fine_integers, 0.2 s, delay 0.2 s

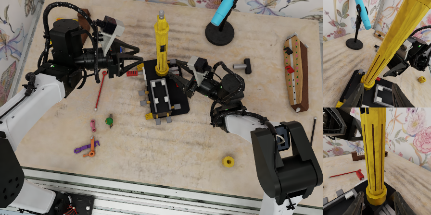R 455 0 119, 40 91 -2, 91 -41 -3, 44. L 447 112 198, 34 -91 -25, -83 -41 37, 42. Camera 159 1 764, 25 4 -97, 13 -99 -1
45486,-42,11900,-15373,-9671,-14745,4435,44705,11173,19774,17984,-7890,10577,4166

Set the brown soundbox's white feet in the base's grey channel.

45059,-99,13670,-14984,-9747,-15017,4448,44708,11175,19773,17975,-7893,10582,4117
